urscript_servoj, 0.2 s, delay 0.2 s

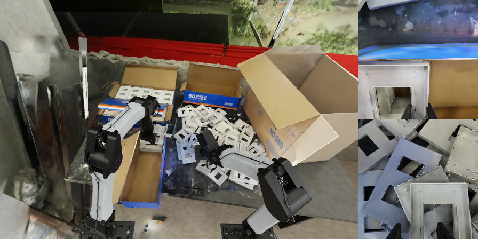R joints 32 93 52 -15 12 22, 352 -111 64, 57 10 -82, 12 -99 -4, 41. L joints -18 121 106 -76 9 74, 377 135 98, -6 -15 -99, -100 4 5, 16. Camera -104 18 841, 65 -1 -76, 2 -100 3
servoj([0.5498, 1.6281, 0.9014, -0.2607, 0.2164, 0.3755]) # right
rq_move(144) # right
servoj([-0.3138, 2.1057, 1.8490, -1.3191, 0.1641, 1.2913]) # left
rq_move(213) # left

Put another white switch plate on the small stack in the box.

servoj([0.5510, 1.6612, 0.8696, -0.1573, 0.2243, 0.3621]) # right
rq_move(255) # right
servoj([-0.3146, 2.1078, 1.7001, -1.1481, 0.1664, 1.2903]) # left
rq_move(255) # left
